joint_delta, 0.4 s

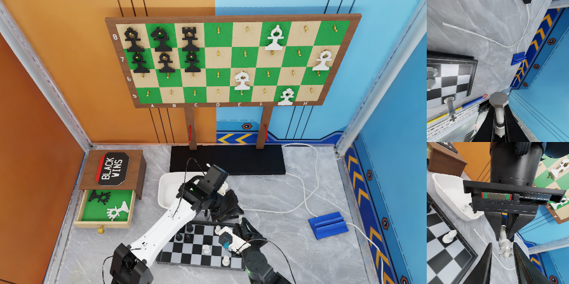R joints 45 74 30 30 31 -39, 324 -96 199, 95 23 -20, 30 -63 71, 33. L joints -38 126 123 -57 33 -62, 363 -92 189, -1 -67 -74, 28 -71 64, 14. Camera 4 -18 1129, 57 1 -82, 1 -100 -1

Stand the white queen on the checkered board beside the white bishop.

R499504500509498502485 L500499499501500500494
